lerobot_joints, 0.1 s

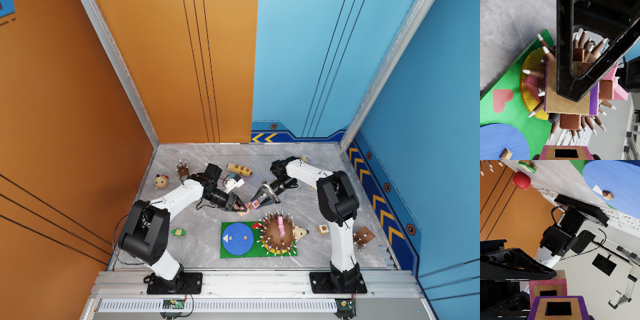R joints 25 123 91 -75 -71 38, 262 -3 148, -49 82 -31, -63 -57 -52, 31. L joints -23 93 60 -42 58 -1, 235 49 153, -20 -84 -51, -41 -41 81, 31. Camera -124 56 884, 65 0 -76, 0 -100 -1
{"right_j1.pos": 24.9, "right_j2.pos": 122.7, "right_j3.pos": 91.1, "right_j4.pos": -75.4, "right_j5.pos": -71.3, "right_j6.pos": 38.2, "right_grip.pos": 33, "left_j1.pos": -22.9, "left_j2.pos": 92.9, "left_j3.pos": 60.4, "left_j4.pos": -41.9, "left_j5.pos": 57.7, "left_j6.pos": -0.6, "left_grip.pos": 33}

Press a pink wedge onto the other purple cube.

{"right_j1.pos": 24.8, "right_j2.pos": 121.7, "right_j3.pos": 91.3, "right_j4.pos": -77.3, "right_j5.pos": -73.1, "right_j6.pos": 37.6, "right_grip.pos": 0, "left_j1.pos": -23.1, "left_j2.pos": 92.3, "left_j3.pos": 60.4, "left_j4.pos": -42.9, "left_j5.pos": 61.0, "left_j6.pos": -1.0, "left_grip.pos": 0}
